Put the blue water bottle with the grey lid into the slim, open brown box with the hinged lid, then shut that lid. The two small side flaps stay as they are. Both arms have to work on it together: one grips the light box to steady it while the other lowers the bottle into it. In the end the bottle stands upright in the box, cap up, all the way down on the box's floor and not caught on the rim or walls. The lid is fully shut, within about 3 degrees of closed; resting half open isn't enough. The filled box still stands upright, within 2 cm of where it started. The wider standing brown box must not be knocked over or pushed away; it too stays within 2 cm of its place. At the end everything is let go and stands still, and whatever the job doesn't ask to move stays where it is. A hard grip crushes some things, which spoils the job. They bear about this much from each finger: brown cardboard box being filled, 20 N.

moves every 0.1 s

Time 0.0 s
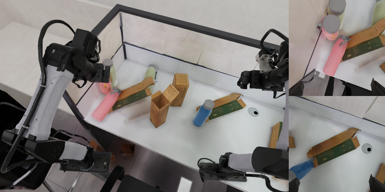C556 R606638356504587548600500492092 L452638363502589546600501495092

R493503497501498500500 L510505495505505497500
R485506494503495500500 L519510490511509494500
R479506491505493500500 L526511483515513491500
R476502489507493500500 L527507479517514490500
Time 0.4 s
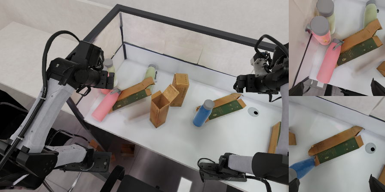C556 R602641354502587549600500496092 L457643361511582556599497486092

R475501489508492501495 L528508479517515489500
R475504490507492502495 L529511481516515490500
R475505491506492502495 L529512481515515491500
R474505491506492502500 L529512481515515491500
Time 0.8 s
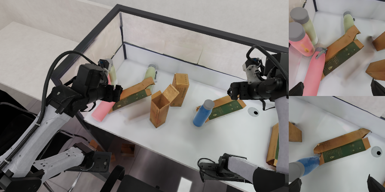C556 R595644351498584554600499505086 L468647356530568567594490469092

R474504491507493503500 L528512481515515491500
R474504490507493503500 L527512481516514491500
R474504490507493503500 L527512482516514492500
R475505491506494503500 L525512482516514493500
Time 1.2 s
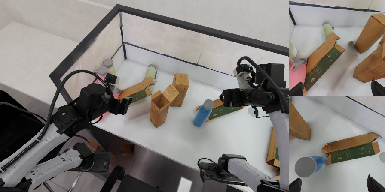C556 R588646348493581558599499513086 L477652351548552571587486452092

R476505491506494503495 L523512484517513493500
R477506491505495503495 L523513484517512493500
R478506490505495502495 L523513484517512494500
R479506491506496502500 L523513484517512494500
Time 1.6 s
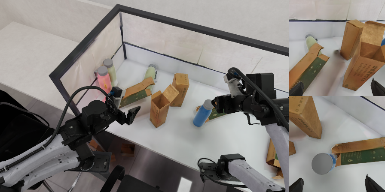C556 R578649344484578561597501525080 L488657345566528569574487434092

R488502494504498502500 L513509491512507497500
R491502495504499501500 L512509491511506498500
R490502496504499501500 L513504491512507496500
R488503494504498501500 L514507490512508496500
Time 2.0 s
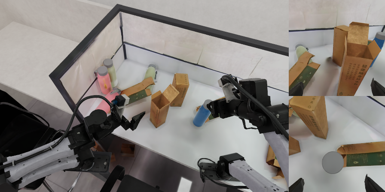C556 R573651342480576562596501530080 L493659342573515566568491427092

R493500497504500501500 L509508493507505500500
R498499499503502501500 L510508493506505501500
R501498501502502501500 L510503493507505498500
R501497501 L509504493507505498500
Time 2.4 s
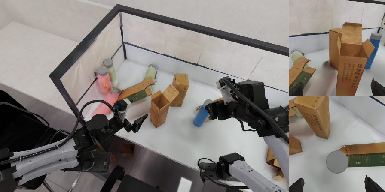C556 R572652341480575563595500530080 L496661341576509564565494424092

R501497501 L509506493505505500500
R500497500 L509504493505505500500
R500498500 L509502492506506499500
L509503492506506499500
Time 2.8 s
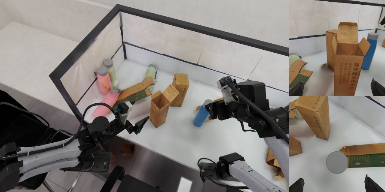C556 R572651342480574564596501529080 L498663340578503562562497422092

L508503493504505500500
L506502494503504501500
L504499494502504500500
L503497495502503499500
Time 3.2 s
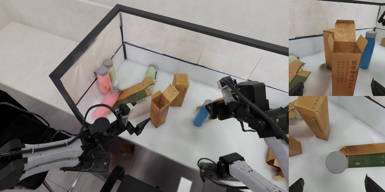C556 R572651342480574564596501529080 L499664339579503561561498421092

L503497495502503499500
L502497496502503500500
L502498497
L501498498
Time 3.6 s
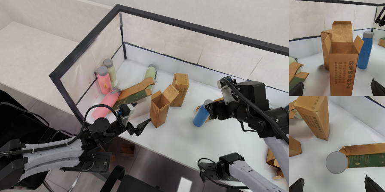C556 R572651342480574564596501529080 L500664338581502559559499419092

L501499499
hold
hold
hold
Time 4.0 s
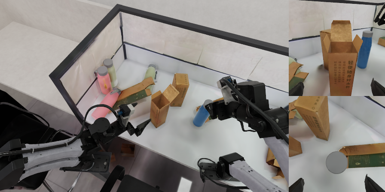C556 R572651342480574564596501529080 L500664338581503559559500419092

hold
hold
hold
R499511509500500500495 L513504505500500499495
R497522517500500500495 L525510511500500499495
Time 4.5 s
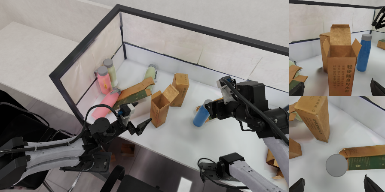C556 R572652344479572566596501529077 L502663339581500558558499419089

R497524514499500500495 L525517511
R498525511497500499495 L524513513498499502495
R498521510498500499495 L523495514501499497495
R499520509498500499495 L523493515501499496500
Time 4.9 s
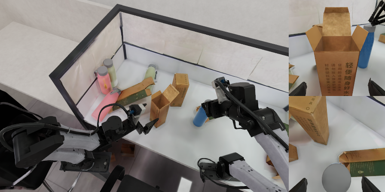C556 R570659348479572566596501529070 L510671342582505557557500418084

R500515505 L519494514501499497500
R501510503 L515493513
R501505502 L513491511501499497500
R501505502 L511489509501499496500
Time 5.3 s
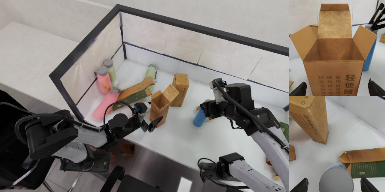C556 R570662349480573565596501529068 L515672345582506557557500418084

R501504502 L510490509501499497500
R501504501 L508490508501499497500
R501504502 L507490508501499497500
R501505502 L507492508501499497500
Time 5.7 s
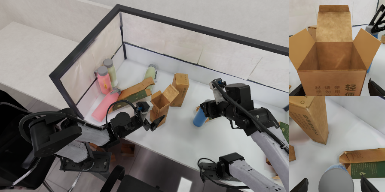C556 R570663349480573565596501529068 L517671346582506557557500418084

R501504502 L507492508501499497500
R501503501 L506491508501499497500
R501502501499500500495 L504490507501499496495
R501502501499500500495 L503490506501499496495
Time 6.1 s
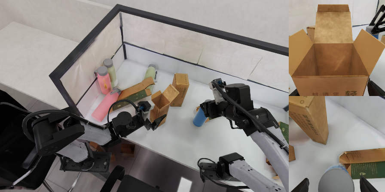C556 R570663349480573565596501529066 L518671346582506557557500418082

R501502501499500500495 L502492506501499497495
R500502500499500500495 L502492506501499497495
R500501500499500500495 L502492506501499497495
R500501500500500500495 L501494505500499498495
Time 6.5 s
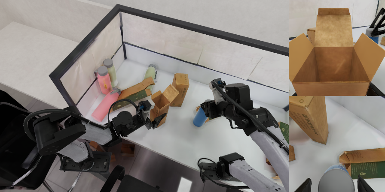C556 R570664349480573565596501529059 L519670347582504557557500418074

R500500500500500500495 L500496503500499499495
R500500500500500500495 L500498502500500499495
R500500500500500500495 L499499502500500499495
R500499500500500500495 L500500501500500500495
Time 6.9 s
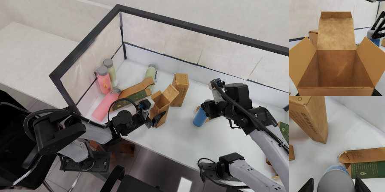C556 R570664350480574564596501529052 L519669348582503558558500418068

R500499500500500500495 L500501500500500500495
R500499500500500500495 L500501499500500500495
R500499500500500500495 L500501499499500500495
R500499500500500500495
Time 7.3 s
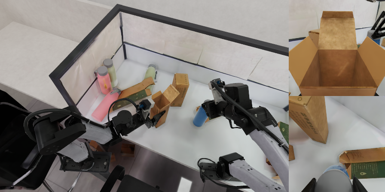C556 R570664350480574564596501529046 L519669348582503558558500418062

R500499500500500500495
R500499500500500500495
R500499500500500500495
R500499500500500500495
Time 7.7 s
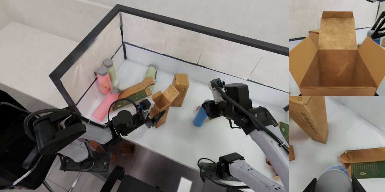C556 R570664350480574564596501529043 L519669348582503558558499418062

R500477500500494500490
R500454500500489500490
R495432502504484501490
R488422504508480503490
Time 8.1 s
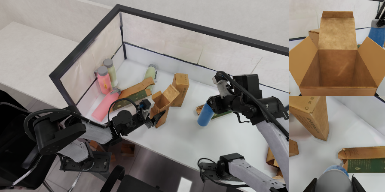C556 R572652348477578559594501535043 L519669348582503558558499418062

R480424497508478505490
R475429493508478506490
R467433487508479509490
R462435483509480511490
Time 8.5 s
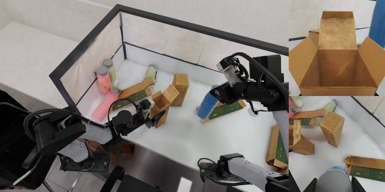C556 R567633347465574557587504549043 L519669348582503558558499418062

R458438479508481512490
R457440477507482512490
R458441477506484513490
R458442477505486513490
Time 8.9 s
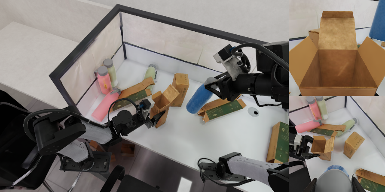C556 R553612339445565553574507567043 L519669348582503558558499418062

R455449491503488513490
R452456506501490513490
R458476521498495510490
R466491525496497508490
